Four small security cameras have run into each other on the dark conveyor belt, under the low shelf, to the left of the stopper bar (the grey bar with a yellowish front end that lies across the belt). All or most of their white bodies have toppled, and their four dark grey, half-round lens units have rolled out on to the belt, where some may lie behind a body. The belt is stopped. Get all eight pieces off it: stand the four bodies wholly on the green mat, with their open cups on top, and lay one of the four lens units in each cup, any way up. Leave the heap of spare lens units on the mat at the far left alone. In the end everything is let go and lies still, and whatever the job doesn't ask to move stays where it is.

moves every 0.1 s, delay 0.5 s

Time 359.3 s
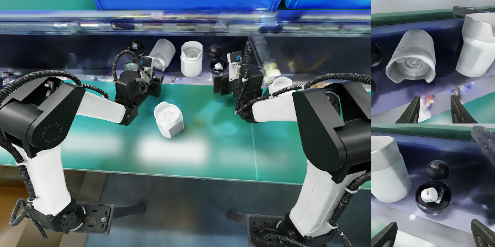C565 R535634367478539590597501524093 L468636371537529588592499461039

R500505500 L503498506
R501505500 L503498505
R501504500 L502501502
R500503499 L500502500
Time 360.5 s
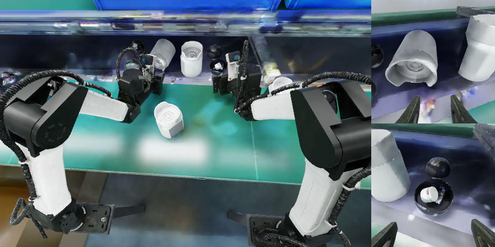C565 R535635368478541589597500524093 L469636373535529589593500464039

R492515526 L508508524
R492517527 L508511525
R491516527 L508511523
R491514527 L508512521
R492512522 L506511517
R494512516 L505509515
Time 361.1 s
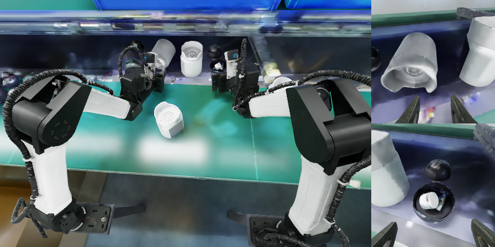C565 R534637372478540589597500524093 L471636377535528589593499464039

R496510507 L502508508
R497507502 L500505503
R498505499 L498504500
R498503499 L498504500
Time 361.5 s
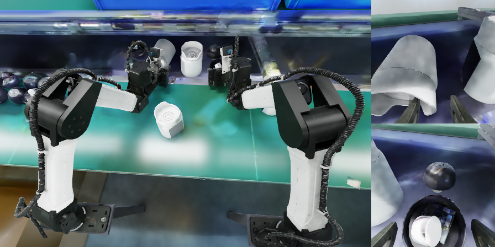C565 R532641383478539589597500524093 L475638385535527590593499464039

R498502499500500500460 L498503500499501500461
R498502499500500500460 L498503500499502500461
R499503499500500500460 L498502500499501500485
R499502499500501500460 L497501501
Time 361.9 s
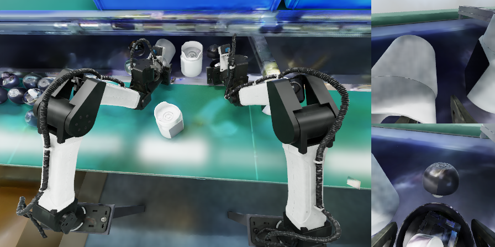C565 R531643386478540589597500524093 L476640388535528589593499464039

R500502499500501500460 L497501501500501501495
R500502500 L497501501500500501495
R501495498 L497493499
R501487496 L497484497
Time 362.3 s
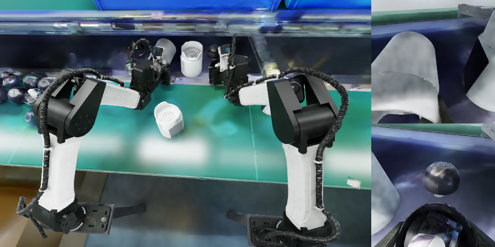C565 R531643386477540589597500525074 L476640387536529589593499463006

R503479489 L496476494
R505471482500500500490 L494467491498498501495
R507464473 L492464484494496501495
R508457469500499501490 L491461479492494501495
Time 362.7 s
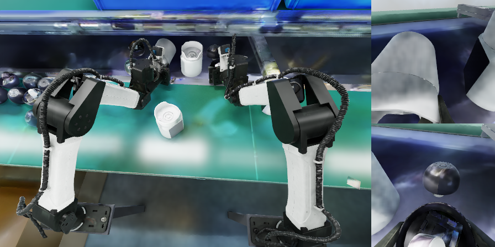C565 R531643386477540589597500525074 L476640388536529589593498462006

R508451470 L490459476491491500495
R507443472505498502490 L490457474491489500495
R505441472506497502490 L489453471490488500495
R506443471506497502490 L492450467489487499495
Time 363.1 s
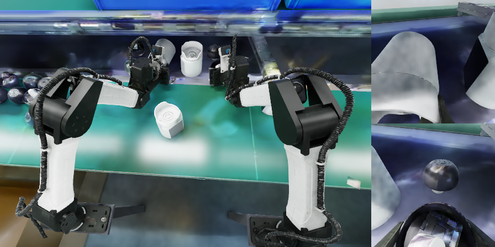C565 R531643383478542588597500524074 L475640386536533587593499463006

R506447470505497502490 L491447464488486499495
R507450469504496501490 L489448462487485500495
R508452468504496501490 L486451462486484501495
R509453467503496501490 L486449464486483501495
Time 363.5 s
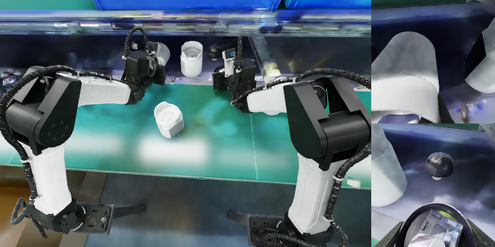C565 R534638372478546586597500524074 L470636380528548583595497470006

R510455467502497501490 L486446464487483500495
R511457466501497501490 L485446461487483500495
R513460465499497500490 L484449457485484501495
R515463464497497500490 L482453455484484501495
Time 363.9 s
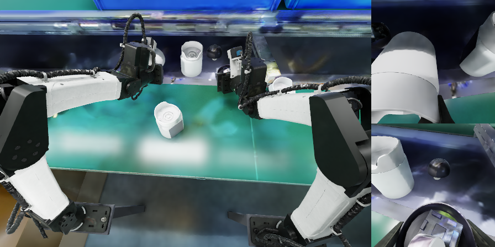C565 R535629364477546586597500526074 L468628369519563575598494481006

R517467465495498500490 L482459451483484501495
R519471464492498499490 L481464447481484501495
R522477464488499498490 L482468444480486501495
R525479465485500498490 L484471442479487499495
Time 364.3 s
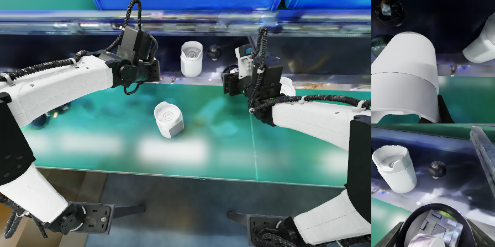C565 R539619355476546585596501526074 L465621359508577563600493496006

R527478471483501497490 L487479440478488498495
R528476475483502497490 L488485438477488497495
R528480478481502497490 L489490438477489496495
R528486478480502497490 L490493439477490495495
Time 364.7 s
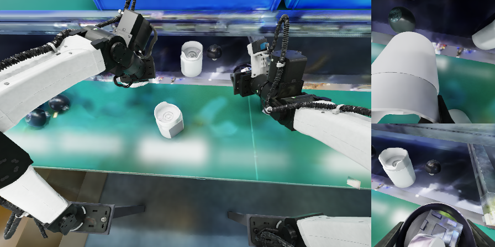C565 R545612347478552582597501525074 L461614348500589546599495511006

R528493479478502497490 L491495441478491494495
R527504480475503497490 L490499439478491494495
R525510480474503497490 L488501440478491494495
R523508479477503497490 L489501444479492495495
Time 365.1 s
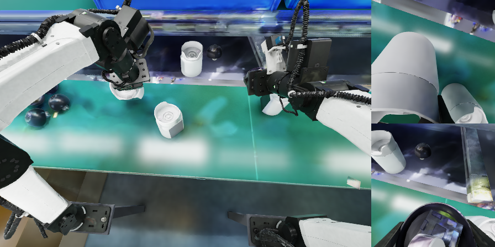C565 R555609342484567572598501520074 L458613335497597524597497524006

R520504479481502497490 L491498452482493496495
R514500481486502498490 L493493462487495497495
R512498483489501498490 L493492464489496498495
R511498485490501499490 L492491465490497498495
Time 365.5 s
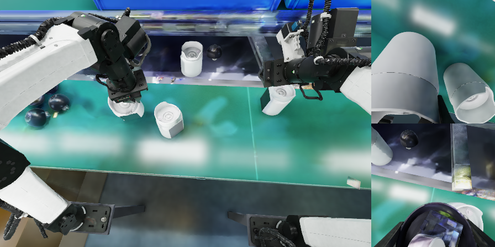C565 R564605341490580559599501515074 L457616322503600503595496532006

R511497487491501499490 L491492464490497499495
R511496488492502499490 L491492466490497499495
R510496488492501499490 L492491468490497500495
R509496488493501499490 L492491468490497500495
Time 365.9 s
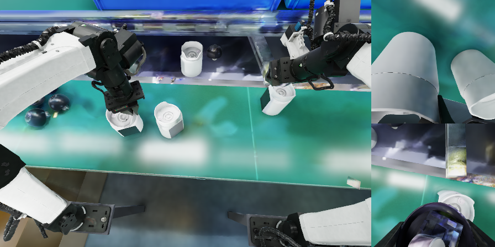C565 R569608339494589545599501511074 L456619315507599489593497538006

R509496488493501498490 L492491467490497500495
R509496488493501498490 L491492466490497500495
R506495489494501499490 L491489470492497501495
R505495489496501500490 L492487473493498501495
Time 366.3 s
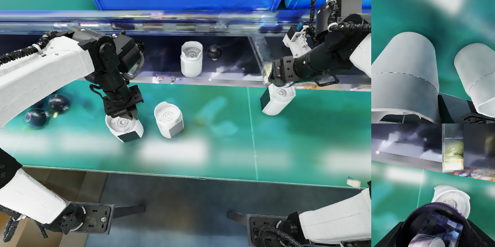C565 R572608338495592539600501510074 L456621311510598484592497539006

R504495488497500500490 L492486475494498501495
R503495489 L492487476494498501495
R503495489 L492487476494498502495
R502495490 L492487476494499502495
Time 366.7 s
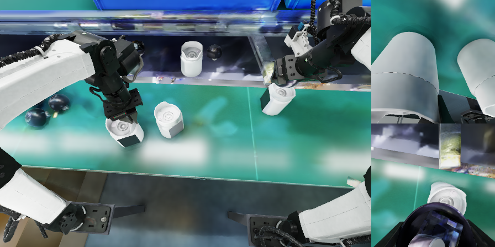C565 R574608338497594535600500509074 L456622308512597480591497541006

R502495491 L493488478495499502495
R501494494 L494492482495499502495
R500493496 L496497487495500502495
R500493498 L498501492497500501495
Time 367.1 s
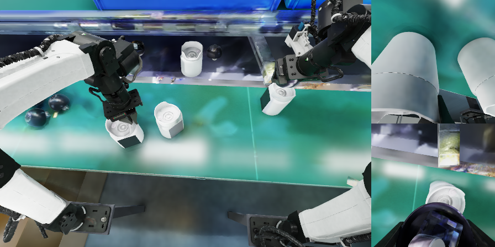C565 R575608338497594533600500509074 L456622308513597479591497542006

R499492499 L499502497
R500492500
R500493500
R500494500 L501500502
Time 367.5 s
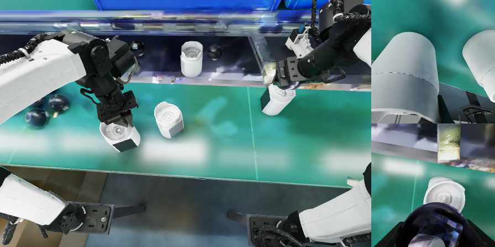C565 R575609336497595530600500509074 L454618303512597477590499543006

R500497501 L501500502
L501500502
hold
L501500502
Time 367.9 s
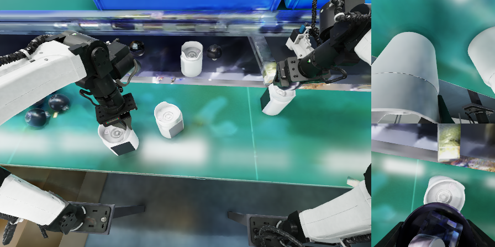C565 R575608335497595530600500509074 L453619302512596475590501543006

hold
hold
hold
hold
